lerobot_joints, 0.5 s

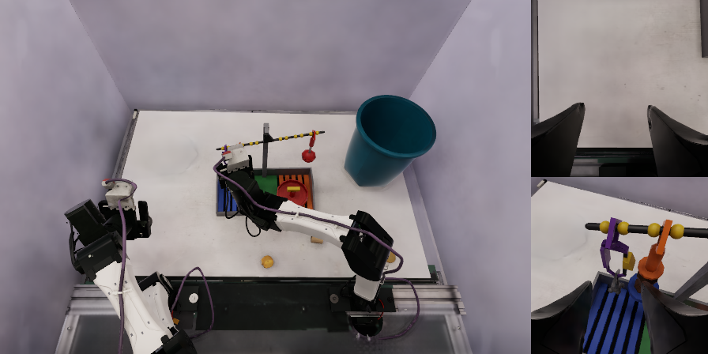R joints 60 107 78 14 39 8, 356 106 222, 92 33 -19, 34 -94 1, 49. L joints 36 41 51 -57 28 26, 186 365 202, 76 -1 -65, 0 -100 1, 63. Camera -116 20 987, 49 -2 -87, 0 -100 2
{"right_j1.pos": 60.2, "right_j2.pos": 106.6, "right_j3.pos": 77.9, "right_j4.pos": 14.3, "right_j5.pos": 39.2, "right_j6.pos": 8.4, "right_grip.pos": 58, "left_j1.pos": 35.8, "left_j2.pos": 41.0, "left_j3.pos": 51.1, "left_j4.pos": -57.4, "left_j5.pos": 27.7, "left_j6.pos": 25.7, "left_grip.pos": 75}

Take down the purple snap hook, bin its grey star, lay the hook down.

{"right_j1.pos": 63.5, "right_j2.pos": 118.3, "right_j3.pos": 98.4, "right_j4.pos": -2.6, "right_j5.pos": 58.4, "right_j6.pos": 17.4, "right_grip.pos": 58, "left_j1.pos": 35.8, "left_j2.pos": 41.0, "left_j3.pos": 51.1, "left_j4.pos": -57.4, "left_j5.pos": 27.7, "left_j6.pos": 25.7, "left_grip.pos": 76}
